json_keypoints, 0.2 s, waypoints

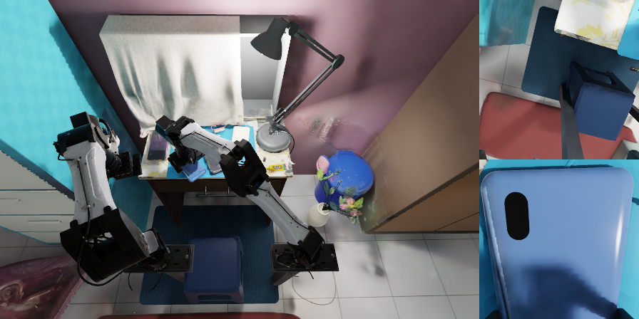R 340 169 22, 11 6 -99, 64 -77 2, 74. L 207 329 178, 18 5 -98, 26 -96 -1, 94. Camera -151 -13 856, 52 -1 -85, -1 -100 1
{"right": {"points": [327.2, 161.5, 140.6, 310.2, 205.5, 20.6, 370.3, 132.9, 22.5]}, "left": {"points": [186.4, 322.9, 295.8, 222.4, 274.3, 177.5, 192.5, 384.4, 178.1]}}

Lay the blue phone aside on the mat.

{"right": {"points": [327.5, 162.2, 139.1, 321.9, 192.8, 19.5, 359.6, 147.6, 20.7]}, "left": {"points": [186.5, 323.0, 295.8, 222.6, 274.6, 177.5, 192.6, 384.2, 178.2]}}
